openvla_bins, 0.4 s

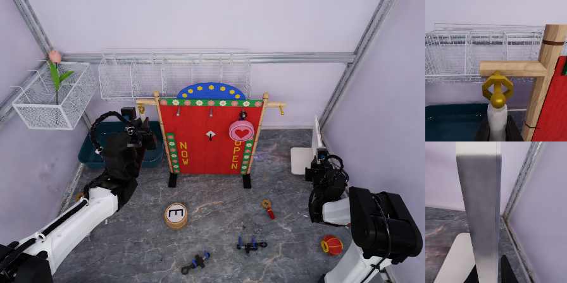R 405 65 857, 22 -66 72, 95 -3 -32, 14. L -215 -64 697, 1 -75 66, 100 2 0, 17. Camera 817, 2 -67 -75

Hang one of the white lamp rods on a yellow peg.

127 131 122 129 128 128 0 128 128 128 129 129 127 107
